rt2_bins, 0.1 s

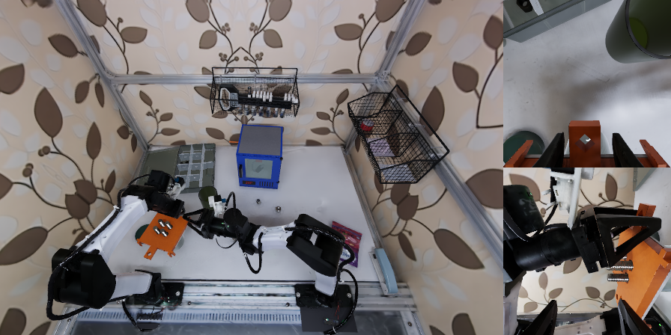R 195 171 199, 21 98 -2, -2 -2 -100, 58. L 277 254 121, 28 -12 -95, -30 -95 3, 45. Camera -127 -61 895, 63 2 -78, 1 -100 -2

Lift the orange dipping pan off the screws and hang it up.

0 128 128 128 128 128 128 100 128 128 128 128 128 128 132
